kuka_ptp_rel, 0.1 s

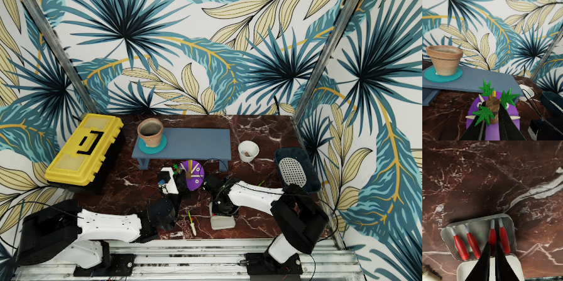R joints 45 90 46 -42 5 52, 192 -133 17, 10 -2 -99, -11 -99 0, 9. L joints -69 84 30 54 -60 -15, 263 37 216, 99 -16 -2, -15 -95 26, 16. Camera -115 -56 882, 62 -2 -78, -1 -100 2

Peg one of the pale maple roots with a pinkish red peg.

R: PTP_REL {A1 -0.49, A2 -1.28, A3 1.87, A4 -2.90, A5 -0.82, A6 0.30}
R: GRIP(0.0)
L: GRIP(0.0)
